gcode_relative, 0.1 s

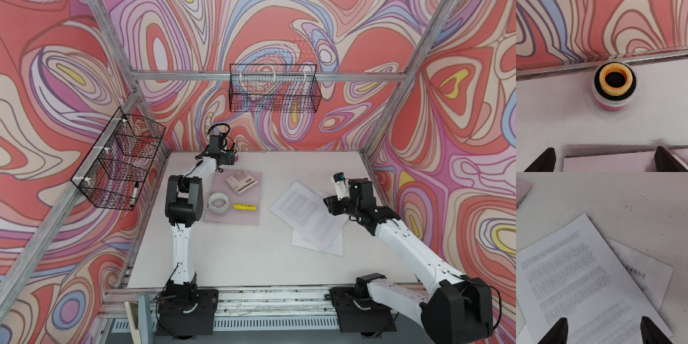R 320 -235 165, 69 17 -71, 25 -97 0, 56. L 613 218 105, 73 -10 -68, -14 -99 0, 76. Camera -115 72 873, 63 -2 -78, -2 -100 1

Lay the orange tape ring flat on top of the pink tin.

T1 G91 G1 X0.0 Y0.0 Z0.0 A0.0 B0.0 C0.0 S55.6
T2 G91 G1 X-9.1 Y3.9 Z5.2 A-0.1 B-0.5 C0.2 S76.0
